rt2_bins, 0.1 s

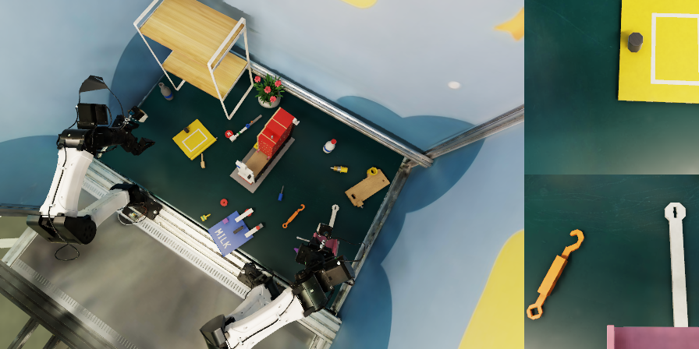R 236 -357 172, 56 15 -82, 26 -97 1, 3. L 231 366 165, 54 -12 -83, -23 -97 -1, 91. Camera 183 -180 1007, 18 11 -98, 53 -84 1

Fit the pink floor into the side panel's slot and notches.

0 128 128 128 128 128 128 255 128 128 128 128 128 128 0
